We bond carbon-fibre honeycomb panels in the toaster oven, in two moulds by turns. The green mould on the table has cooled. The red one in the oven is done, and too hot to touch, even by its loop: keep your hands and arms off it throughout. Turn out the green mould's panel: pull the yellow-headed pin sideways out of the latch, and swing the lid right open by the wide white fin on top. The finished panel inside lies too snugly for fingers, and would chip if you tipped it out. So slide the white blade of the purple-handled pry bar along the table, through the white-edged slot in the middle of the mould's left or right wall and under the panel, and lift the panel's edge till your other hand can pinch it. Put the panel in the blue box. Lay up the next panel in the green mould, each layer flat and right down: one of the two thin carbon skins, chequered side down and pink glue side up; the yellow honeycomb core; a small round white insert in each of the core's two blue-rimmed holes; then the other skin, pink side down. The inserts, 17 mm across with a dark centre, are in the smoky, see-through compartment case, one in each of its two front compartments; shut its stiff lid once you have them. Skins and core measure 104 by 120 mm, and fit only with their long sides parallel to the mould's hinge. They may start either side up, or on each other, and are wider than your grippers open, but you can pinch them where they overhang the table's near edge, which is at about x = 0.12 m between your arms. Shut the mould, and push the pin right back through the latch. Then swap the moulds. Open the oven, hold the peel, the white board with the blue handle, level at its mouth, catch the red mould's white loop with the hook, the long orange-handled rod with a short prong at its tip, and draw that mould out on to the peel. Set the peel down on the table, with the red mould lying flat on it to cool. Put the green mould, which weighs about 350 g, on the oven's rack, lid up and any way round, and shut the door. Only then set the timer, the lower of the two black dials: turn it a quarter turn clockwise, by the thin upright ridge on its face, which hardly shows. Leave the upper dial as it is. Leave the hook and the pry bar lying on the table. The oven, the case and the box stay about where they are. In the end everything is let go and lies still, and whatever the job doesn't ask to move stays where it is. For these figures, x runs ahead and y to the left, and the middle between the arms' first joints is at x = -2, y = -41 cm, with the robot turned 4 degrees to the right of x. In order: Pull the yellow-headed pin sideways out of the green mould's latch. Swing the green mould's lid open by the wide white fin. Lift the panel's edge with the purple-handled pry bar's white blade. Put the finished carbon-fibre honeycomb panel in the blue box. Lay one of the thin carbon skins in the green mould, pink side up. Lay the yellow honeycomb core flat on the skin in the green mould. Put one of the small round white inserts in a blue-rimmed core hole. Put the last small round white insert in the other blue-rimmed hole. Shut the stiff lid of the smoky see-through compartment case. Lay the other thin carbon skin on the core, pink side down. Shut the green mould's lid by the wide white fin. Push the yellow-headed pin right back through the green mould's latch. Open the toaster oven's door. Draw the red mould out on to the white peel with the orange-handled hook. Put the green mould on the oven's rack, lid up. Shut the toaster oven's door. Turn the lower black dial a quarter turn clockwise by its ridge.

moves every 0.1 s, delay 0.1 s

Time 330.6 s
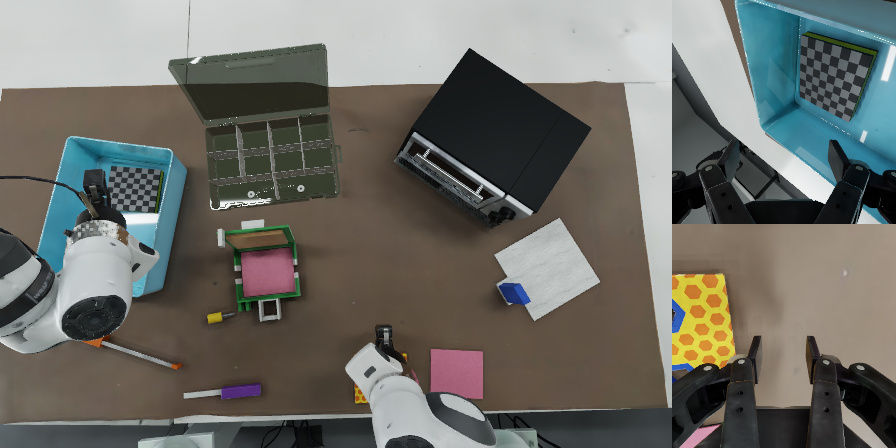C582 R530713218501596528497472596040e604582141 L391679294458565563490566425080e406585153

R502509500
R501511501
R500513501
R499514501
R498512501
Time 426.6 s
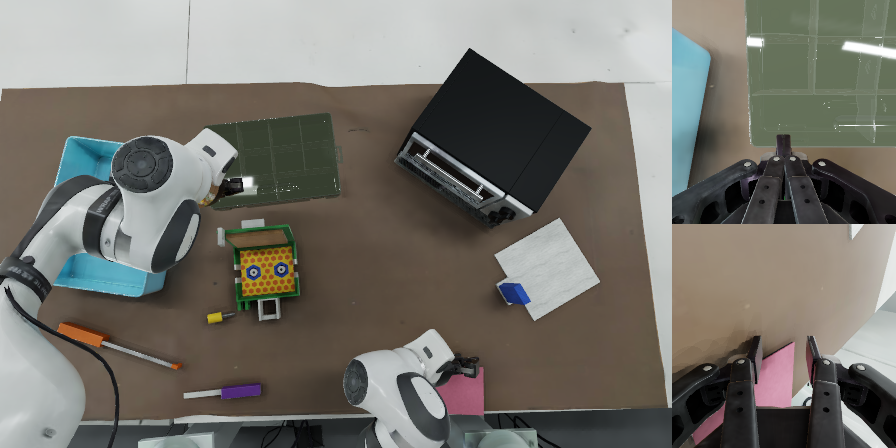C582 R580715205577564496564423499040e569595125 L445693296497599513599501512000e415594176

R498502506
R498502505
R499502504
R499502503
R500502502
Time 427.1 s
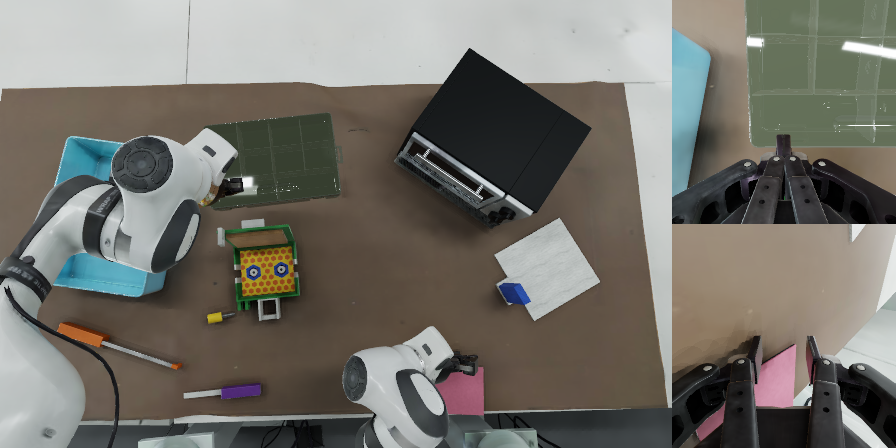C582 R580715206576564495564423498040e568595126 L445693296497599513599501512000e415594176

R500502502
R500502502
R500502502
R500502502
R500502502
R500502502
R500502502
R500502502
R500500502
R500499502
R500497502
R500496502
R500496502
R500496502
R500496502
R500496502
R499497496
R500498490
R501498483
R503498479
R505498476
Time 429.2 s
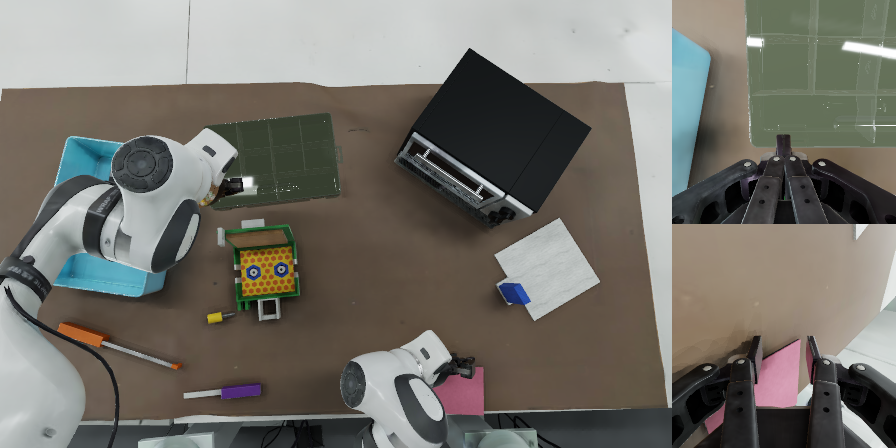C582 R578715203575566497566425497040e569595123 L445693296497599513599501512000e415594176

R506498475
R507498475499501497500
R508498475499501497500
R508497480499501497500
R509497485499501497500
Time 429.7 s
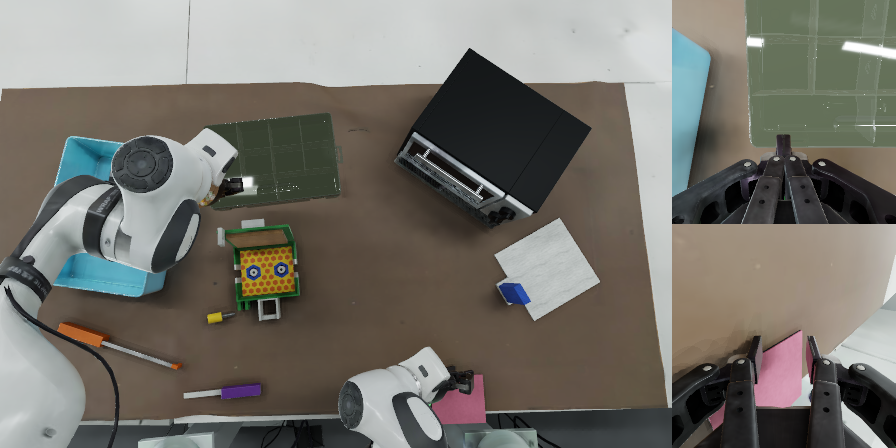C582 R577715196575566498566425497040e572594119 L445693296497599513599501512000e415594176

R509497490499501497500
R509497493499501497500
R509497494499502497500
R509497494499501497500
R508487498
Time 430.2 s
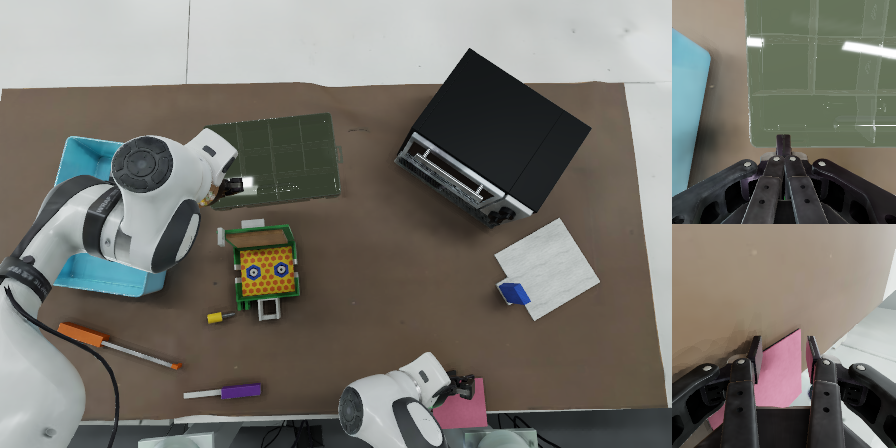C582 R578715195576565497565424497040e573594118 L445693296497599513599501512000e415594176

R506476504
R502467505501497498500
R499462505501493497500
R495461498503485492500
R493462491505478488500
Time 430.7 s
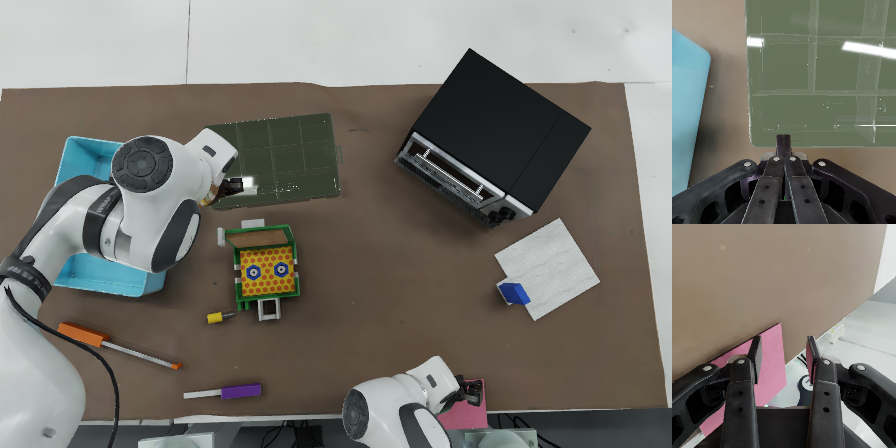C582 R578707194576565497565424496040e579594111 L445693296497599513599501512000e415594176

R493465485507474485500
R495468483509471484500
R499473483509471483500
R502477484509471483500
R503483484509472482500
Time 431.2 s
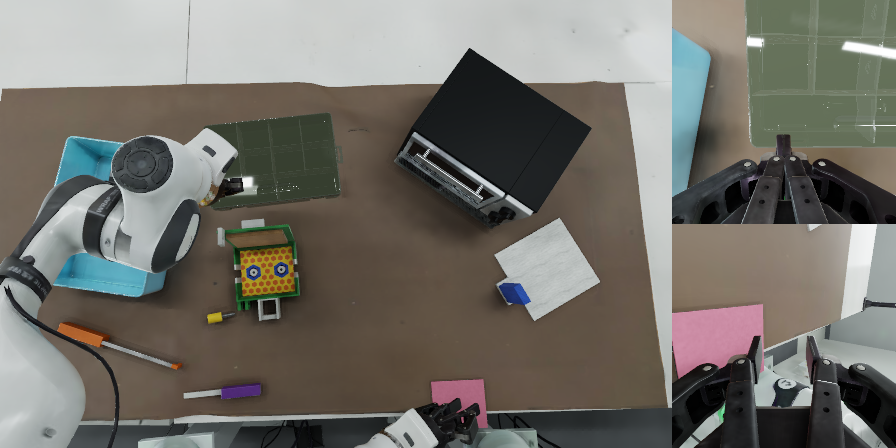C582 R573698185581554524555416505040e588598095 L445693296497599513599501512000e415594176

R502487483509473482500
R501494480509473482500
R499497478509473482500
R498503474510473482500
R497508470510473482500
